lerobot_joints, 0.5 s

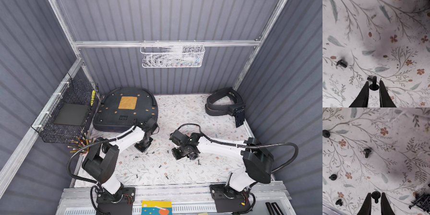R joints 54 92 58 -41 0 30, 189 -34 56, 14 23 -96, 43 -89 -15, 14. L joints -33 94 60 -55 -6 -87, 243 165 48, 9 9 -99, 80 -60 2, 14. Camera -126 63 881, 64 -1 -77, -3 -100 -1
{"right_j1.pos": 54.2, "right_j2.pos": 92.4, "right_j3.pos": 58.0, "right_j4.pos": -40.9, "right_j5.pos": -0.5, "right_j6.pos": 30.1, "right_grip.pos": 16, "left_j1.pos": -33.4, "left_j2.pos": 94.3, "left_j3.pos": 60.0, "left_j4.pos": -54.7, "left_j5.pos": -5.7, "left_j6.pos": -86.5, "left_grip.pos": 15}

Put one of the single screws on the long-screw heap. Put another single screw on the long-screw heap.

{"right_j1.pos": 33.8, "right_j2.pos": 89.4, "right_j3.pos": 55.1, "right_j4.pos": -47.5, "right_j5.pos": -10.8, "right_j6.pos": 13.6, "right_grip.pos": 0, "left_j1.pos": -38.0, "left_j2.pos": 96.1, "left_j3.pos": 62.7, "left_j4.pos": -54.8, "left_j5.pos": -2.7, "left_j6.pos": -90.2, "left_grip.pos": 0}
